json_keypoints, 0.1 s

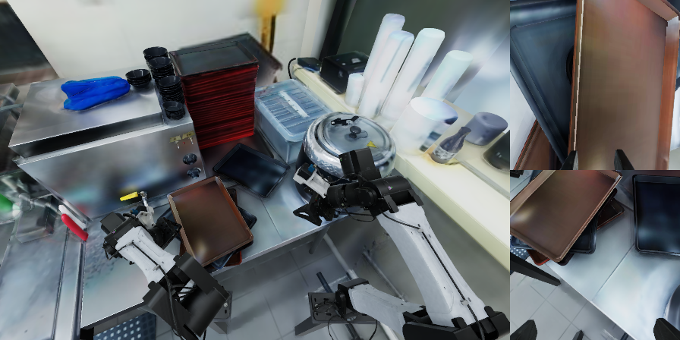R 219 -80 293, 32 62 -72, 89 -46 -1, 86. L 198 321 133, 60 -27 -75, 45 -66 60, 29. Camera -122 64 829, 65 -1 -76, 1 -100 2
{"right": {"points": [180.9, -153.8, 379.4, 171.9, -55.1, 293.5, 265.7, -104.2, 292.5]}, "left": {"points": [126.5, 353.8, 223.6, 209.5, 304.9, 147.9, 187.4, 337.5, 118.6]}}

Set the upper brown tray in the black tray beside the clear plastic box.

{"right": {"points": [180.9, -153.8, 379.4, 171.3, -54.9, 293.5, 266.1, -104.5, 292.5]}, "left": {"points": [115.0, 364.3, 228.5, 195.2, 303.9, 158.2, 177.9, 338.5, 126.5]}}
